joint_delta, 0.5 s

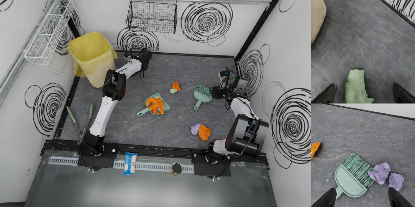R joints -16 78 43 -9 -23 -21, 367 -341 138, 74 20 -65, 26 -97 0, 72. L joints -21 153 130 -46 -41 -65, 575 191 27, 49 50 -71, 75 -65 6, 77. Camera -198 -13 945, 48 2 -88, 6 -100 1

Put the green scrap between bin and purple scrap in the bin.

R500500500500500500501 L502514497491498503501
